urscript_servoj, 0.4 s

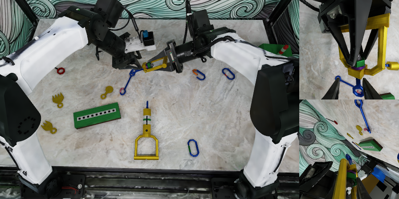R joints 19 117 89 -35 -64 74, 379 -13 160, -11 91 -39, -67 -36 -65, 25. L joints -25 115 102 -56 27 56, 386 38 166, 10 -56 -82, -100 -7 -7, 37. Camera -2 -18 698, 42 3 -91, 2 -100 -2
servoj([0.3394, 2.0449, 1.5552, -0.6113, -1.1128, 1.2900]) # right
rq_move(187) # right
servoj([-0.4366, 1.9998, 1.7863, -0.9817, 0.4786, 0.9786]) # left
rq_move(152) # left

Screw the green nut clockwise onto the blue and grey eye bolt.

servoj([0.3505, 2.0567, 1.5502, -0.5883, -1.1402, 1.2202]) # right
rq_move(255) # right
servoj([-0.4582, 2.0615, 1.8726, -1.1843, 0.4156, 0.9125]) # left
rq_move(149) # left
